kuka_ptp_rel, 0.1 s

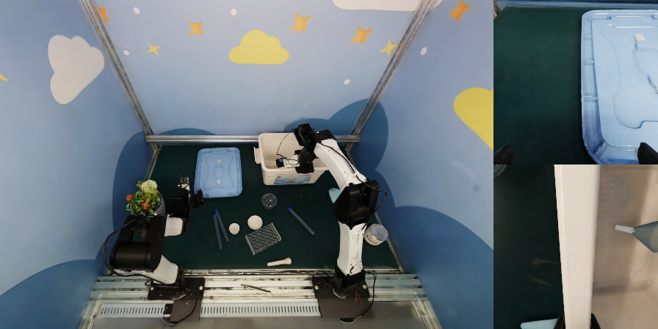R joints 16 121 121 -78 2 -78, 435 -193 172, 21 2 -98, 98 5 21, 13. L joints -2 90 23 39 -6 -3, 382 313 70, 87 9 -48, 10 -100 -1, 96. Camera -119 50 884, 64 -1 -77, -1 -100 0

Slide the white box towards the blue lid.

R: PTP_REL {A1 -0.11, A2 -0.11, A3 -1.26, A4 1.00, A5 -0.11, A6 -0.04}
R: GRIP(0.0)
